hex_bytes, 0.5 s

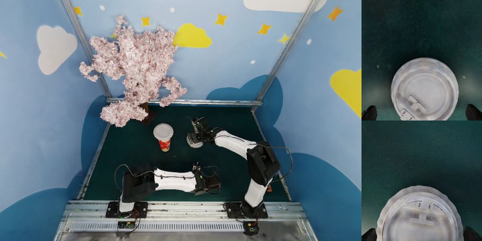R 121 791 517, -21 82 53, 93 1 35, 91. L 97 848 246, 3 93 36, 99 1 -12, 90. Camera 895, 2 78 63, 100 -3 0

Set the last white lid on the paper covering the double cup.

8118006307FB7EF8010097CD8008DD7E9807805002
